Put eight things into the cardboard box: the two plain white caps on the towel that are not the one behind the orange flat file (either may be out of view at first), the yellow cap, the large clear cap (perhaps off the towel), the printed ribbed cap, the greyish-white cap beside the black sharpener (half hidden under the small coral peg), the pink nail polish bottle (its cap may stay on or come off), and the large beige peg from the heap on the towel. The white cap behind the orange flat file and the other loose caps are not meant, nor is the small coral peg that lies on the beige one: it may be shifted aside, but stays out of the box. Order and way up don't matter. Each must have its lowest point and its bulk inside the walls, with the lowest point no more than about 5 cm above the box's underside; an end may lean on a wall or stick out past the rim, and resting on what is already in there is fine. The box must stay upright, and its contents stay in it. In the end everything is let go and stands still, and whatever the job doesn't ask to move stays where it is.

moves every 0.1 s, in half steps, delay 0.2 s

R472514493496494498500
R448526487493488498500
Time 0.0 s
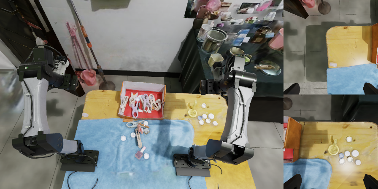C556 R589657365500589546600501498092 L412656367504589546600498495092

R449524486495488496500
R448516481499490496500
R446512481501492494500
R430520477498488494500
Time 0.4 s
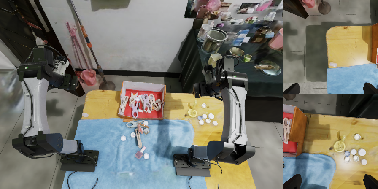C556 R581663363497591540600501507092 L412656367504589546600498495092

R447514482499492496500
R452518483499496496500
R450518483499496496500
R436524478498492494500
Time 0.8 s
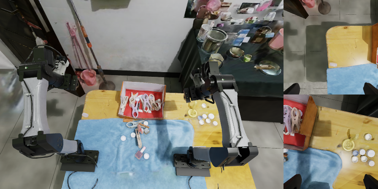C556 R570667361495593536598499517092 L412656367504589546600498495092

R450516483499494496500
R454518485499496496500
R449520486499496496500
R436528481496490495500
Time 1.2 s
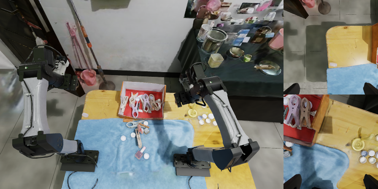C556 R559672357494595532596497527092 L412656367504589546600498495092

R449524486498494497500
R454528485495496496500
R450534480492494493500
R437540473491488492500
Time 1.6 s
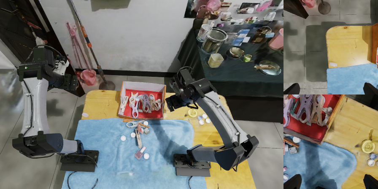C556 R549676354493595529594497535092 L412656367504589546600498495092

R452532479492492493500
R458532474494494495500
R459534468494492495500
R448542457491488492500
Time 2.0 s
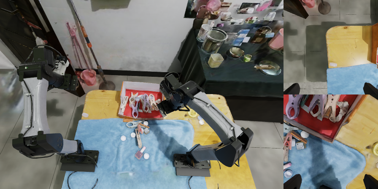C556 R539682350493597524590496544092 L412656367504589546600498495092

R459534466492492493500
R464534462492492493491
R468534454492492493491
R461540442491488492495
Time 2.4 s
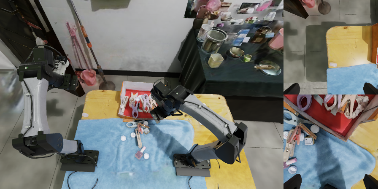C556 R530688342493598518585496553086 L412656367504589546600498495092

R470534453492492493500
R476534451492492493492
R478534444492492493492
R473540428490488493500
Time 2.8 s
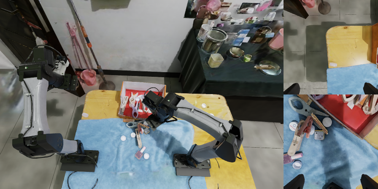C556 R525693335494599514580496560080 L412656367504589546600498495092

R479532443491492494500
R484532442491494494492
R483534435489492496492
R480540420487488492500
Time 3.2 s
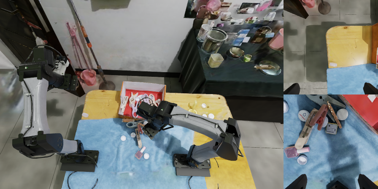C556 R521697326496599512574495567073 L412656367504589546600498495092

R486532435488492494500
R485532436488494494493
R485534431488492494493
R482542416486488491500
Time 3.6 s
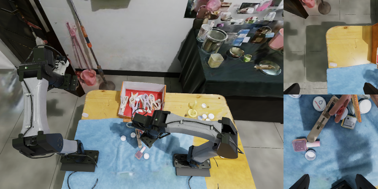C556 R517702316497600508568497573065 L412656367504589546600498495092

R489534433487492492500
R493546448488496494500
R497556460491500494500
R498564461492500493500
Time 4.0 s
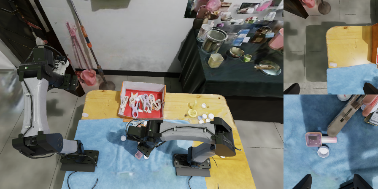C556 R513708306498600503561499579062 L412656367504589546600498495092

R495558464492498496500
R494538475493500498500
R495530484
R499528488
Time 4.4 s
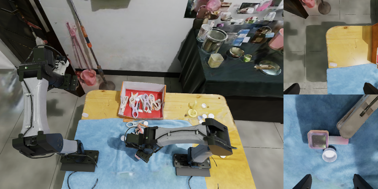C556 R513717301500600501559499581062 L412656367504589546600498495092

R507530490496504495500
R510528490496504495500
R510526490496502495500
R508524491496502495500
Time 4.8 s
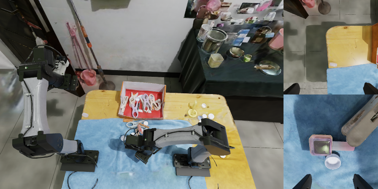C556 R512721301499600501560500580062 L412656367504589546600498495092

R508524491496502495500
R510522490496502495500
R510516490496502495500
R510510490495502494500
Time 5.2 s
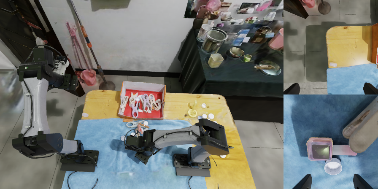C556 R511724301498600501560500580062 L412656367504589546600498495092

R510508490495502494500
R513506490495502494500
R513506490495502494500
R513506490497502492500
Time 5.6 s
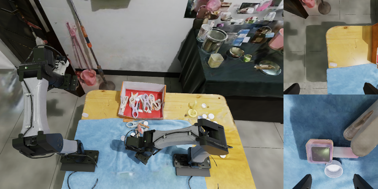C556 R511725301498600501560501580062 L412656367504589546600498495092

R514504492497502492500
R512504493498502494500
R512502496
R510500497
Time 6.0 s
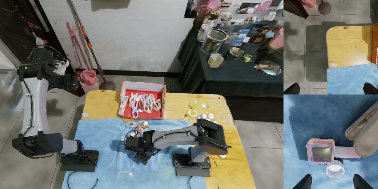C556 R511725300499600500560501580062 L412656367504589546600498495092

R510500497
R507500500
R504500499
hold
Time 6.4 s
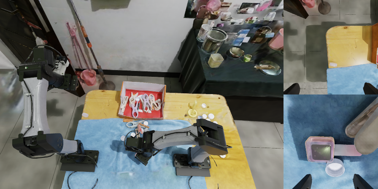C556 R512725300500600499561500580062 L412656367504589546600498495092

hold
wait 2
R506514501
R510530500
R506534501
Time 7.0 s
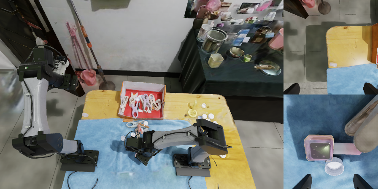C556 R513726299501600499561500580062 L412656367504589546600498495092

R488528504500500507500
R475516504500500510500
R474510505501500512500
R476506505500500510500
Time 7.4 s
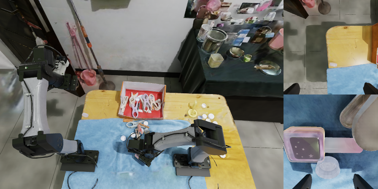C556 R517731299505600499561498580062 L412656367504589546600498495092

R480504503502500509500
R481502504500500507495
R482502503500500507495
R482502503500500507490
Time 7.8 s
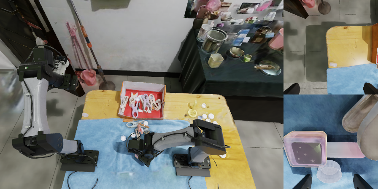C556 R516731299504600499561498580060 L412656367504589546600498495092

R485502504500500507490
R490500503501500504490
R494500502500498503490
R498500501500498500490
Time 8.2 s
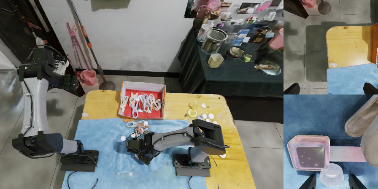C556 R514731299501600499561500580046 L412656367504589546600498495092

R498500501500498500490
R500500500500498500490
R500500500500498500490
R500500500500498500490
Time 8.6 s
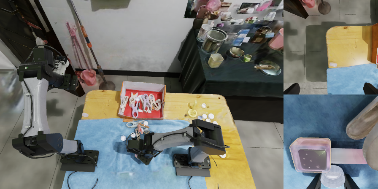C556 R514731299501600499561500580031 L412656367504589546600498495092

R500498500500500500490
R500500500500500500495
R500500500500500500495
R500462500500500500495
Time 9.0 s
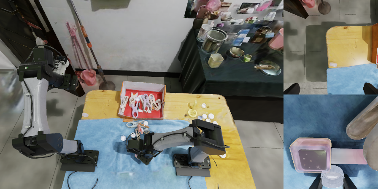C556 R514731299501600499561500580030 L412656367504589546600498495092

R500426500500500500505
R500392500
R498368501
R512402499
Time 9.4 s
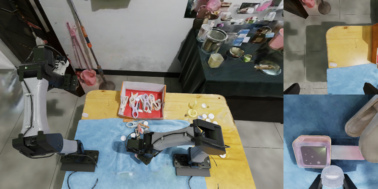C556 R513726300501600499561500580030 L412656367504589546600498495092

R523444498500500493500
R530476497500500490500
R522482499500500493500
R513482500
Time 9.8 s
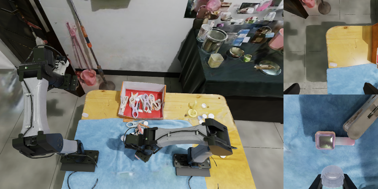C556 R512715300500600499560501580030 L412656367504589546600498495092

R507482500
R504482499
R500484500
R498488501
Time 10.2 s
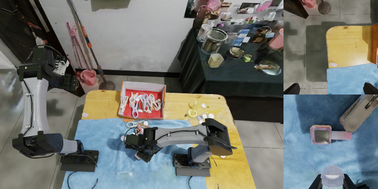C556 R514715299503600499560499580030 L412656367504589546600498495092

R498496501
hold
hold
hold
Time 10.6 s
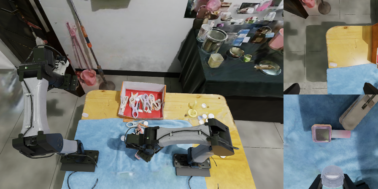C556 R514713299501600499560500580030 L412656367504589546600498495092

R504502529500512500500
R512502559500522500500
R511502554500520500500
R513502560500520500500
R517502565500522500500
R521502577500526500500
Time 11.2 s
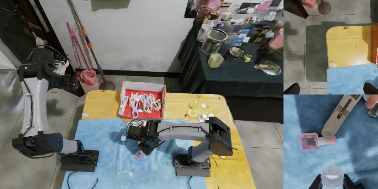C556 R515713308501600499569500572030 L412656367504589546600498495092

R521502587500530500500
R518502584500528500500
R515502584500526500500
R515508584499528498500
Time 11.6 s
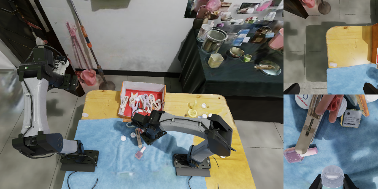C556 R519712321500600499581501558030 L412656367504589546600498495092

R517514585498528497500
R517514585496528495500
R517514585498528497500
R517514585498528497500
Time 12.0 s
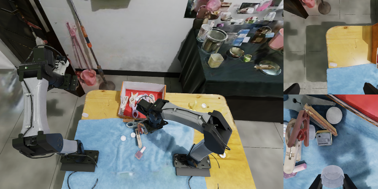C556 R522712336499600500590501543030 L412656367504589546600498495092

R518514584496530495500
R518516584496530495500
R519518586496532495500
R522520579495532496500
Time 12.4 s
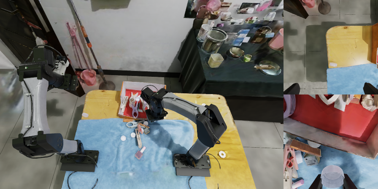C556 R524711350498600501596501527030 L412656367504589546600498495092

R519542558495526496500
R515562534494520495500
R509572518495516496500
R505570516498514497500
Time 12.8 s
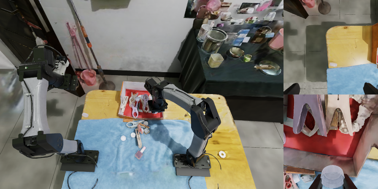C556 R528713361499600500599501515030 L412656367504589546600498495092

R506566511498512497500
R503562508499510498500
R504558505499508498500
R504556502499506498500
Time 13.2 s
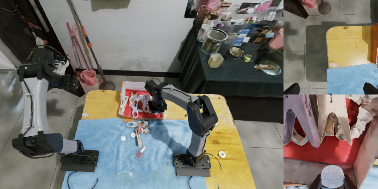C556 R528719362499600500599501512030 L412656367504589546600498495092

R502554503499506498500
R504554502498506497500
R504554502498506497500
R506552501498506497500
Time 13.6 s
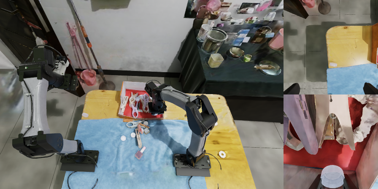C556 R528722362499600500599501512030 L412656367504589546600498495092

R507544500498506497500
R506538501498506497500
R506534501496506498500
R506534498496506498500
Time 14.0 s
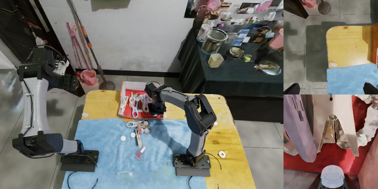C556 R528724362499600500599501512030 L412656367504589546600498495092

R506534498495506496500
R506534498495506496500
R508530497496506498500
R506518498
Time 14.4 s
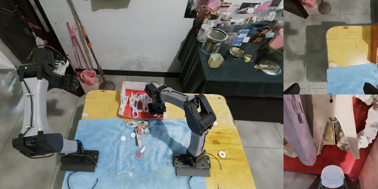C556 R528726362500600499599501512030 L412656367504589546600498495092

R501504502
R497498502
hold
hold
